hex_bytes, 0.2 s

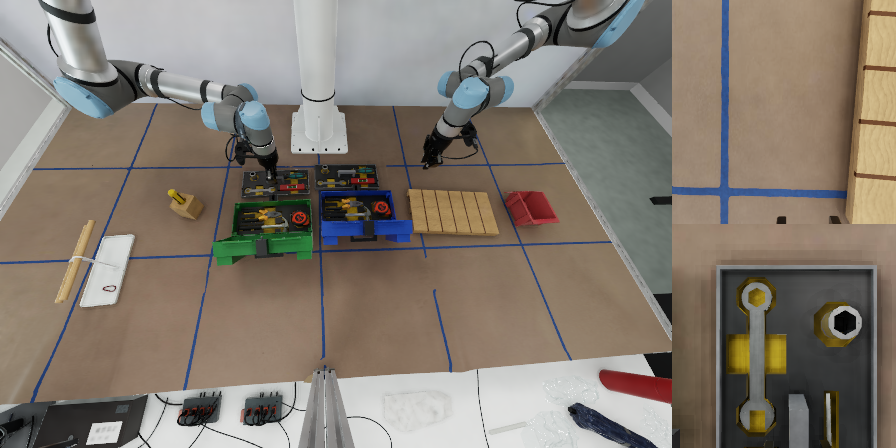R -212 765 553, 0 100 0, -8 0 100, 35. L 390 683 587, 0 100 0, 6 0 -100, 31. Camera 807, 5 91 42, 100 -5 0

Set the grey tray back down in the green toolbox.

7FD804805800800800FEF800800800800800800A52
